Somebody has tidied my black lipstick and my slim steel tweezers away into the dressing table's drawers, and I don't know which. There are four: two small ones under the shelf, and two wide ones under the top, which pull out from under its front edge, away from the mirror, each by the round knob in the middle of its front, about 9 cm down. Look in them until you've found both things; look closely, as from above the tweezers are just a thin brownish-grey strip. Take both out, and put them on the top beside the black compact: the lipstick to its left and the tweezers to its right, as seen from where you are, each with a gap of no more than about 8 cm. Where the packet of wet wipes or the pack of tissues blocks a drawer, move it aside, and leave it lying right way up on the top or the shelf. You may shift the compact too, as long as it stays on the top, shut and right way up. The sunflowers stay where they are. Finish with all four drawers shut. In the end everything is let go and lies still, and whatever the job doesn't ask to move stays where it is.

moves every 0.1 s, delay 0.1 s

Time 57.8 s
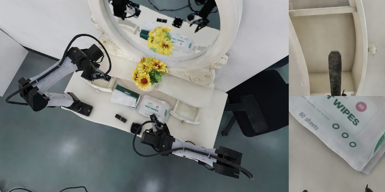C576 R525756273496584555595485529053 L434740341503600500459501409008

R549505498514520503500
R545505499513518502500
R545506500514520503500
R547507500515522503500
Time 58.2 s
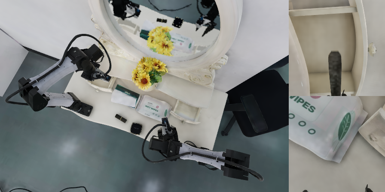C576 R536757271502578562598486513053 L434740341503600500459501409008

R539505501513518502500
R537504503515519504500
R538505504517521505500
R540508505518523505500
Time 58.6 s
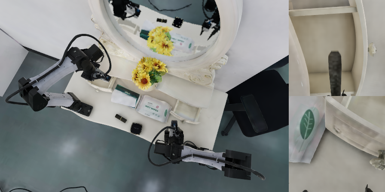C576 R548760270514571569599489491053 L434740341503600500459501409008

R536509508519524505500
R530508512517521504500
R525506514515517503500
R521502518511511502500
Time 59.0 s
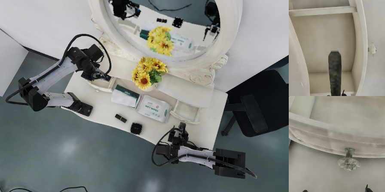C576 R555763272525564573596495471053 L434740341503600500459501409008

R521500520508506499500
R523498524505502496500
R523497527504499493500
R526497532502497490500
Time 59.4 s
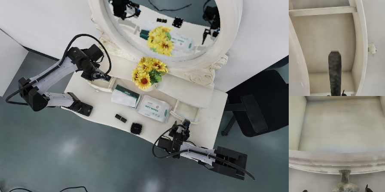C576 R557764279526561575592508461053 L434740341503600500459501409008

R530499534500496487500
R532500533498495485500
R529502529497494484500
R524504517495494484500
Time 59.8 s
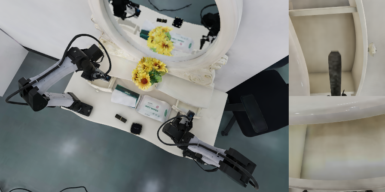C576 R563762294527558577591512459053 L434740341503600500459501409008

R521506512494494485500
R519507512495496489500
R517507508496497490500
R516509505495497491500
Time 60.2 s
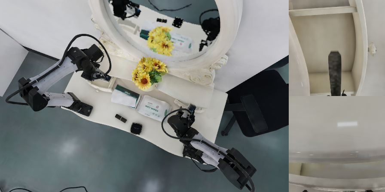C576 R565761299527557577592507462053 L434740341503600500459501409008

R515510504496498492500
R514510502496499493500
R513510500496499494500
R513509501496500495500
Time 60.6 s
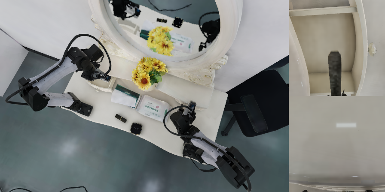C576 R567761303528557578593504464053 L434740341503600500459501409008

R513509501497500495500
R512509501497500495500
R512508501497500496500
R511508499496500496500
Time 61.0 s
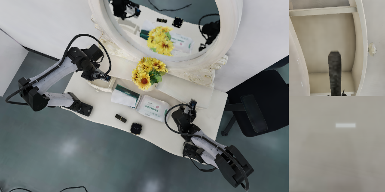C576 R568762305527557577594503465053 L434740341503600500459501409008

R511507499497501496500
R512506500498502496500
R512504500499502496500
R512503500499502496500
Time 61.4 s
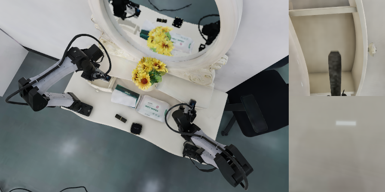C576 R568763304526559577594502466053 L434740341503600500459501409008

R512503500500503497500
R512503500500503497500
R512503500500503497500
R512503500500503497500
R512503500500503497500
R512503500500503497500
R512502500500503497500
R512502500500503497500
R512502500500503497500
R512503500500503497500
R512502500500503497500
R512503500500503497500
R512502500500503497500
R512502500500503497500
R512502500500503497500
R510500496500503497500 L505501494500498500492
R508498491500503497500 L509502487501496500492
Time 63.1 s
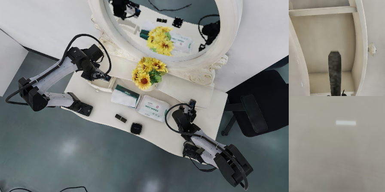C576 R568763304526559576594501467053 L434740341503600500459501409008

R505492483500503497500 L516503477501492500492
R501486478501503498500 L519505470501487501492
R496480479503503501500 L519506469501484501492
R498473483502503503500 L519507470502482501492
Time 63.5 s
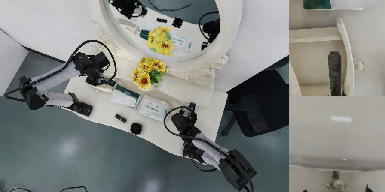C576 R569763297529562573595494468053 L441740332504600499460501408008

R500467484501503505500 L519507471502481502492
R500465484499502507500 L520508472502480503492
R498473490500501507500 L515507482502482502492
R502476491497499508500 L519503484503483501492
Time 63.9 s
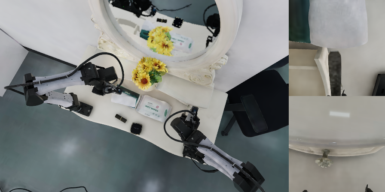C576 R569753290528566570594495468053 L449742320501600499473500404008

R509476488492497506500 L525500481503484499492
R513472486489496507500 L531500476503484499492
R507478492491495506500 L524500484503486499492
R505479494490494505500 L524500485504486499492
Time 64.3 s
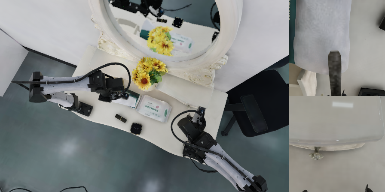C576 R574744286522573564595499468053 L457743311500600500483500402008

R508477494488493504500 L528500482504486498492
R510471494488492504500 L533501477504485498492
R505477496491491504500 L525501484503487498492
R499483498494491503500 L525501484503486498492
